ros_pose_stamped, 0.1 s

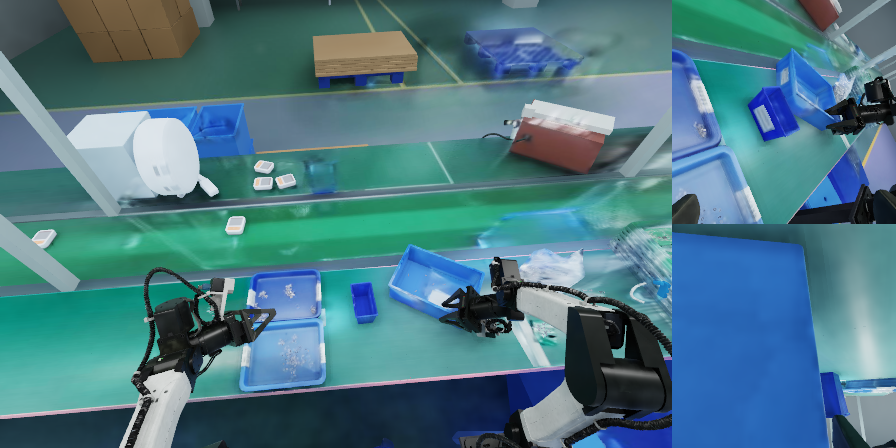R 314 -249 59, 29 64 -71, -90 43 2, 44. L 282 217 199, 52 -80 -29, -40 -53 75, 93. Camera -54 51 850, 68 -2 -74, -7 -100 -3
right_pose: {position: {x: 0.3140, y: -0.2485, z: 0.0590}, orientation: {x: -0.492, y: 0.784, z: 0.210, w: 0.314}}
right_gripper: {position: 0.0443}
left_pose: {position: {x: 0.2821, y: 0.2174, z: 0.1990}, orientation: {x: 0.804, y: -0.039, z: 0.348, w: 0.481}}
left_gripper: {position: 0.0926}

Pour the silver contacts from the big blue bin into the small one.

right_pose: {position: {x: 0.3152, y: -0.2486, z: 0.0591}, orientation: {x: -0.492, y: 0.784, z: 0.209, w: 0.315}}
right_gripper: {position: 0.0438}
left_pose: {position: {x: 0.2821, y: 0.2174, z: 0.1990}, orientation: {x: 0.804, y: -0.038, z: 0.347, w: 0.481}}
left_gripper: {position: 0.0938}
